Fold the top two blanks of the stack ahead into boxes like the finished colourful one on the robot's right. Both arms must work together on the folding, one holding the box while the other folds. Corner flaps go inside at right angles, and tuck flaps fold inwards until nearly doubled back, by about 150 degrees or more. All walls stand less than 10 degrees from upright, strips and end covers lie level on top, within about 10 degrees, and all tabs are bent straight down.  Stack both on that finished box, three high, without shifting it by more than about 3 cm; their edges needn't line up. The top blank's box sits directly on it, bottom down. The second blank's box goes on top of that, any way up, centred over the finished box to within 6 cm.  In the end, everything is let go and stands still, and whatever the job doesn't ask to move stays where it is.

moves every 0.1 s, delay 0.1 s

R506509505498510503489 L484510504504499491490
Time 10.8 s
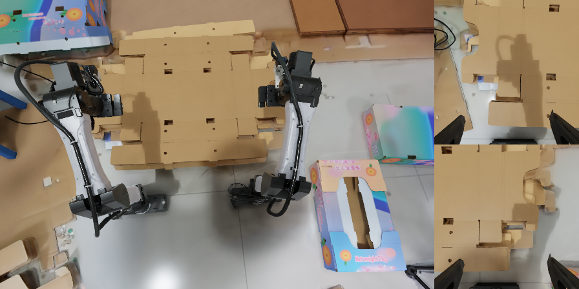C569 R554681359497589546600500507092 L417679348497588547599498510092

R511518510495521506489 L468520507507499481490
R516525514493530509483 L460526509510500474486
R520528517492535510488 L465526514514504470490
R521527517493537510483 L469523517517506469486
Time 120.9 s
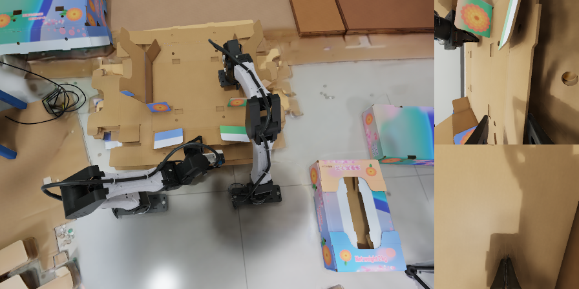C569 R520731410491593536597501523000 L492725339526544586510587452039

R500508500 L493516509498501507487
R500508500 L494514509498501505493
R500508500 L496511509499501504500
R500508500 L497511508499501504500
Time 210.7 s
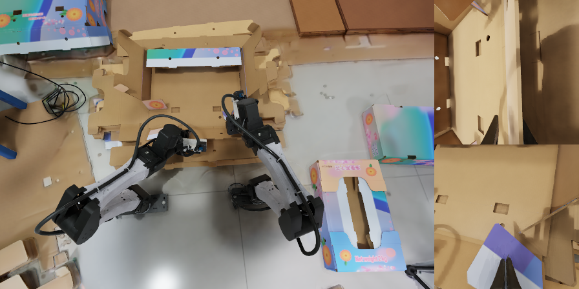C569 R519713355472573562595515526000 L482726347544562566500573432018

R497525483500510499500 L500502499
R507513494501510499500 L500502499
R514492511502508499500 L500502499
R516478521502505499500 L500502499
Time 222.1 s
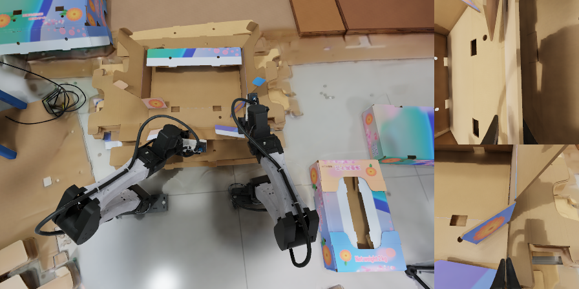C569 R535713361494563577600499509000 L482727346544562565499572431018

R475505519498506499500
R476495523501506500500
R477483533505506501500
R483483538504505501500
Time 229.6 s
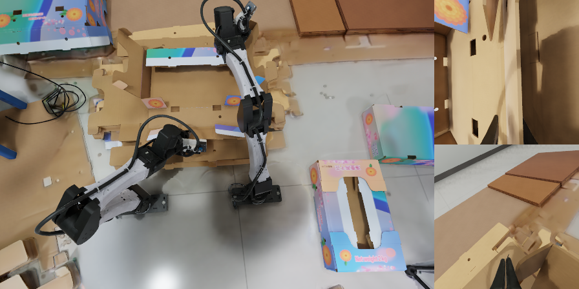C569 R535683446550532580577526441000 L482727346544562565500572431018

R503485488504500501500
R503480485504500502500
R503474486505500502500
R503472488506500502500
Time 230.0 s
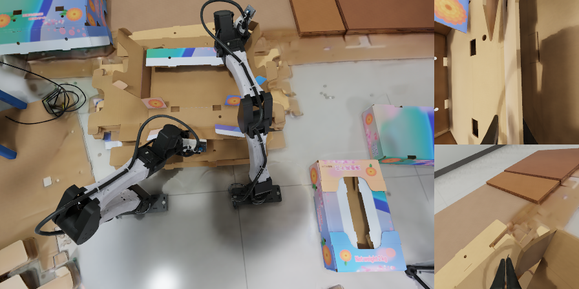C569 R535686445550534580577524441000 L482727346544562565500572431018

R497471494506500502500
R491472499505500502500
R502462478506500502514
R516462458505501502509
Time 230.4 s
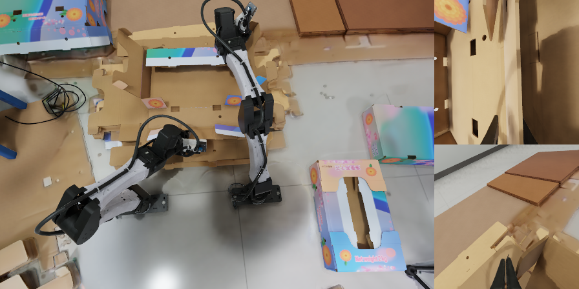C569 R536682444550533580577525442002 L482727346544562565500572431018

R523467445501495502512
R524455442503489504505
R520460455502481506510
R512475469498474507506
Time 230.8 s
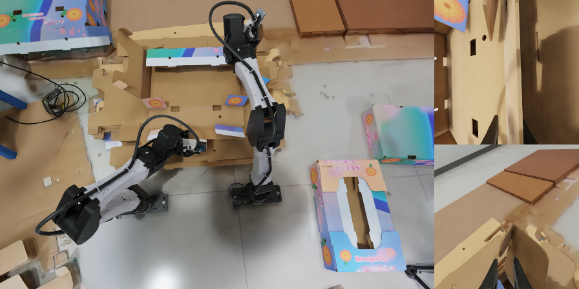C569 R542676430545536582580525445017 L482727346544562565500572431018

R501493481494468507508
R493506486491464507506
R489508486491462507508
R486502485493461507505
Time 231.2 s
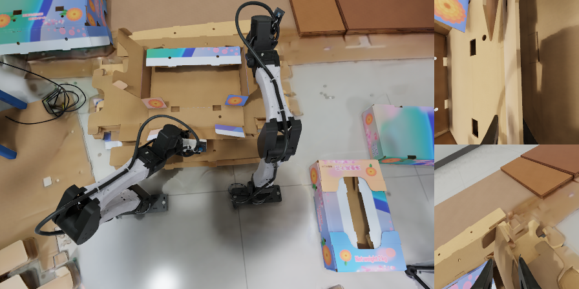C569 R549676424520546587589528465027 L482727346544562565500572431018

R485496483495461508508
R484491482496460508506
R482482487501470506500
R481478495505480504500
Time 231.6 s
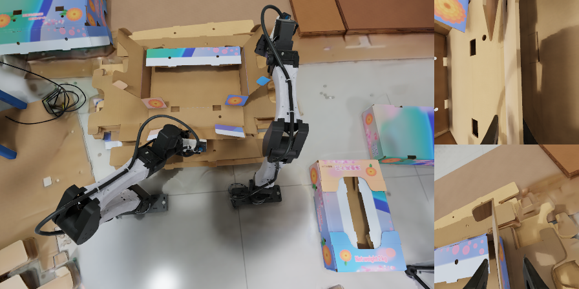C569 R551680419489557581594533490036 L482727346544562565500572431018

R483487497504488502500
R488492498503493501500
R492493499502495501500
R493493499502497501500
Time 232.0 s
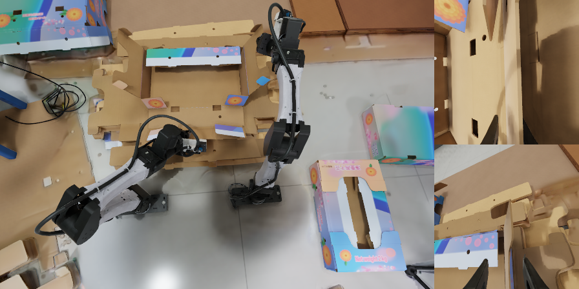C569 R548678419478555581594535501036 L482727346544562565500572431018

R495494499
R498495499
R498495499
R499495499
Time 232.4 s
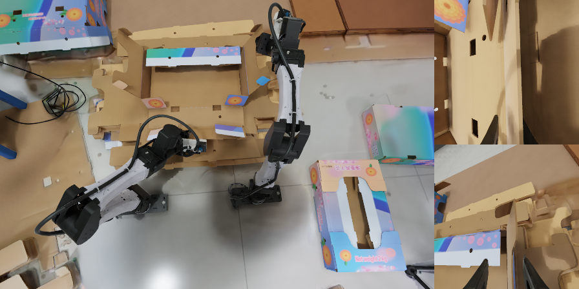C569 R547677418476555580593536503036 L482727346544562565500572431018

R499495499
R499496499
R499496499
R499496499
R499496499
R500497499
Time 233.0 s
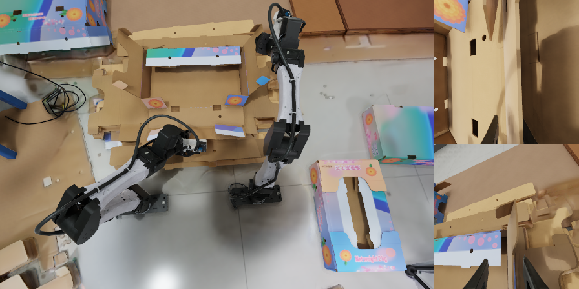C569 R547677419476554581593536504036 L482727346544562565501572431018

R500497499
R501497499
R501497499
R501497499
R501497499
R501498499
R501498499
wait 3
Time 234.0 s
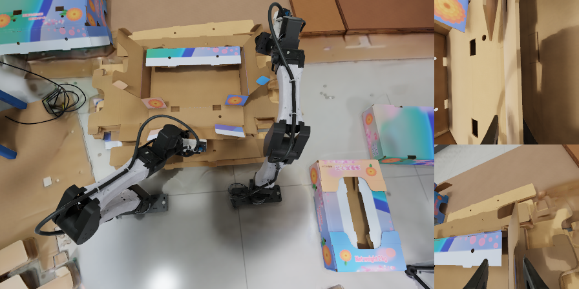C569 R547676418476553581593536504036 L482727346544562565501572431018

hold
R502503510501501501500
R503505520503501503500
R504509528504502505507
R505519533501502506507
R504529533498501507507
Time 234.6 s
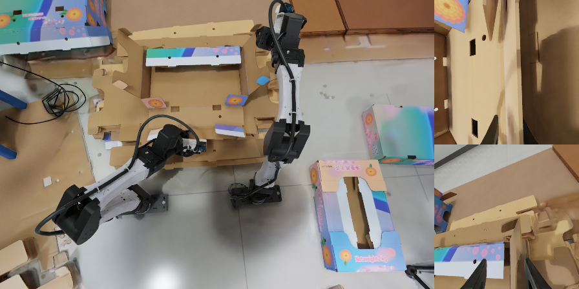C569 R547672423476545586593537506041 L482727346544562565501572431018

R503529531498501507500
R502524525498500506500
R500520520498500504500
R499519518498500503500
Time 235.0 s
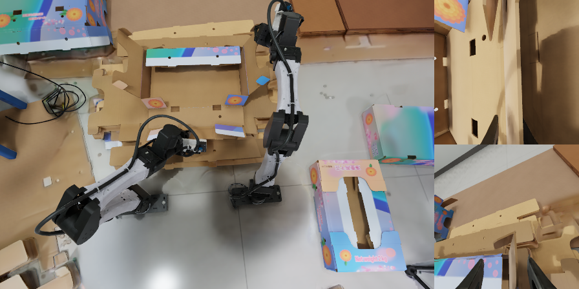C569 R548676431475543587591541506046 L482727346544562565501572431018

R499520517497500502500
R499523516496500502500
R500523515496500501500
R499523515496500501500
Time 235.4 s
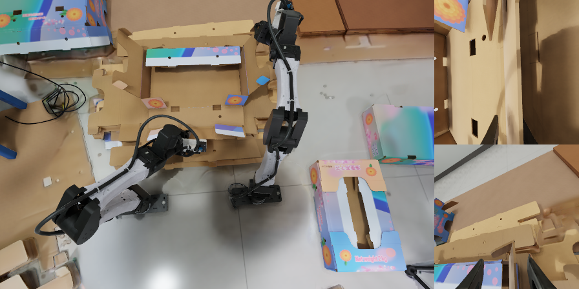C569 R548676434475541588590542505046 L482727346544562565501572431018

R498522515496500501500
R497522515496500501500
R497522513496499501500
R498522510496500500500
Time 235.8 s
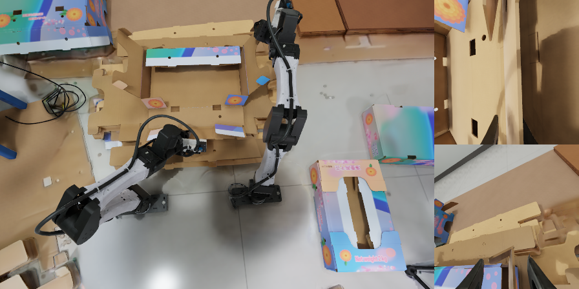C569 R548677436475541588590543506046 L482727346544562565501572431018

R499521509496500500500
R499520508496500500500
R499520508496500501500
R499521508496500501500
R499519507497500500500
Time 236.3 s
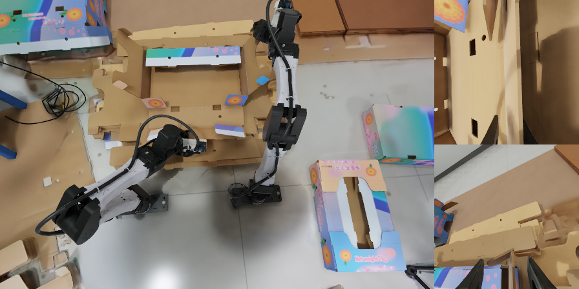C569 R547678437475542587590543505046 L482727346544562565501572431018

R499512504
R500506501
R500503500
R500503499
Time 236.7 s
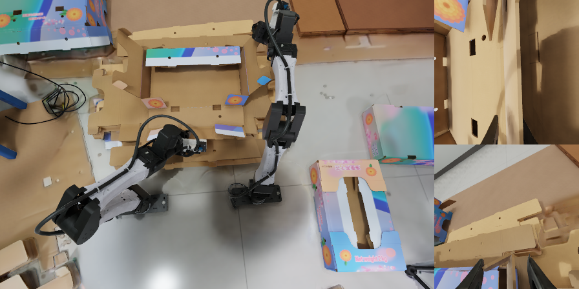C569 R547681439474543586590543505046 L482727346544562565501572431018

R501504499
R500504499
R500504499
R500504499
R500502499
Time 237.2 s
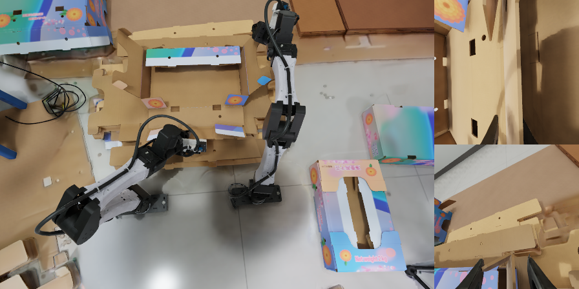C569 R547682439474543586590543505046 L482727346544562565501572431018

hold
hold
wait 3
R500499494
R500499489
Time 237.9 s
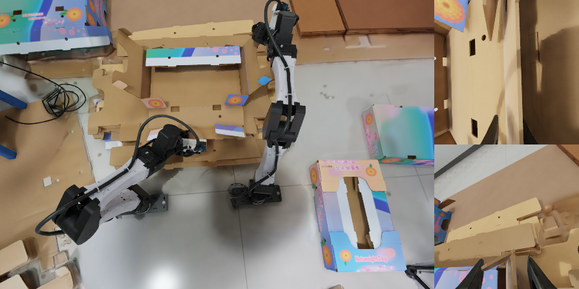C569 R547683438474544586590543504046 L482727346544562565501572431018

R499496483
R500484480
R502475484505500500496
R504473490506500500500
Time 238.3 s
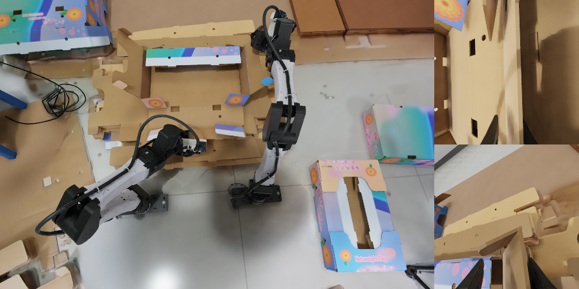C569 R547689435474548584590544502046 L482727346544562565501572431018

R506479494505500500493
R506485495503499500495
R505485498503499500500
R504484502504499500500
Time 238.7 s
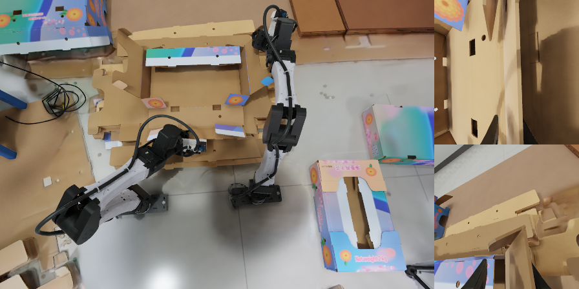C569 R547687434475547585590544503039 L482727346544562565501572431018

R504484506504499500500
R503484509503499500500
R503485512503499500500
R503491513
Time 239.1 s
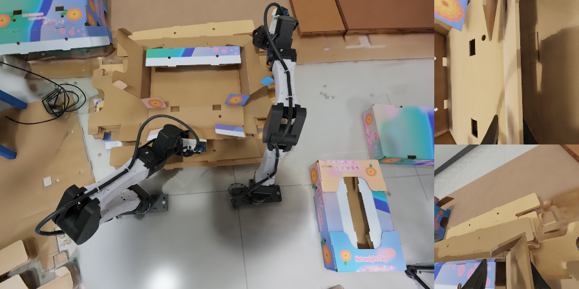C569 R547685436475545586590544504039 L482727346544562565501572431018

R502494509
R502495505
R502493503
R502492503
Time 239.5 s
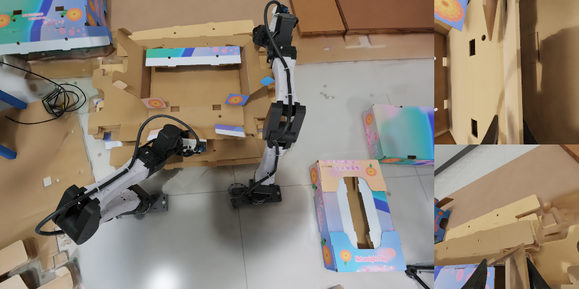C569 R547685438475545586590544504039 L482727346544562565501572431018

R501494498500498500500
R500497495498497500500
R499499493497497500500
R500495495
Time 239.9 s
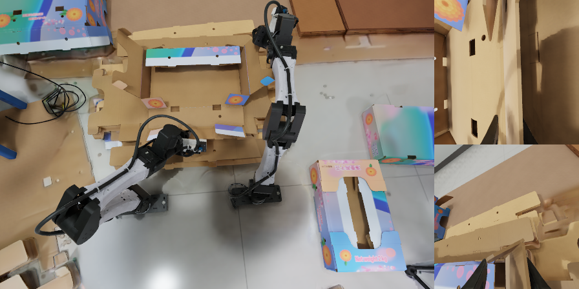C569 R547686437474548584590544503039 L482727346544562565501572431018

R501493495500497499500
R500493494500497499500
R500493492500497499500
R500491492500497499500
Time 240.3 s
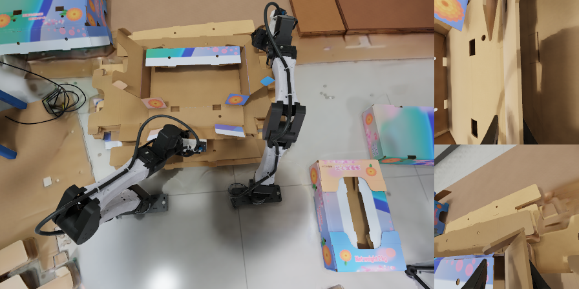C569 R546689435472551581590544502039 L482727346544562565501572431018

R501491492500497499500
R501488494502497499485
R502485496503498499485
R503485496503499499492
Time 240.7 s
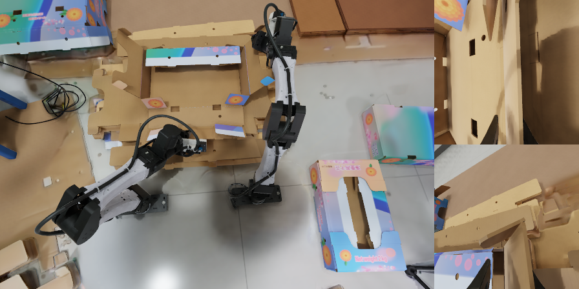C569 R546690434471554579590544503028 L482727346544562565501572431018

R503485497503499499500
R503484497503499499500
R502484497504499500500
R501486498504499500500
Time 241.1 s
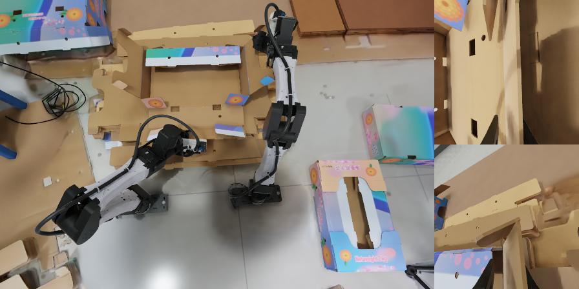C569 R546690433471554579590544503023 L482727346544562565501572431018

R500489498
R500491498502500500477
R499493499502500500477
R500495500501500500494
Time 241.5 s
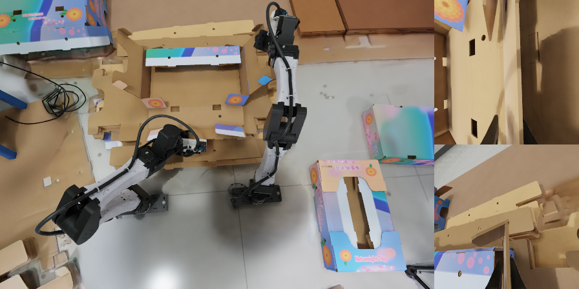C569 R546688433470553579590544505004 L482727346544562565501572431018

R502497500
R502497501
R502497501
R501498501
R501498501
R501498500
R501498500
R501498500
R501498500
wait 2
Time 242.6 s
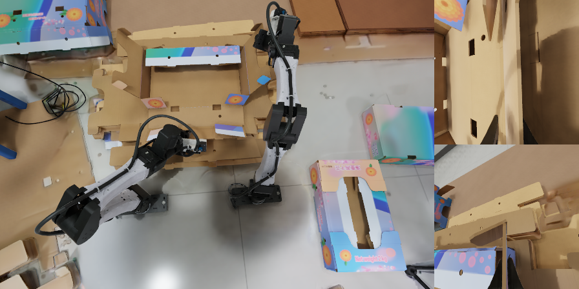C569 R546687433469552580590544506003 L482727346544562565501572431018

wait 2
L500500500501501501515
L500500500501500501515
L500499500501501502512
L500488507508503505500
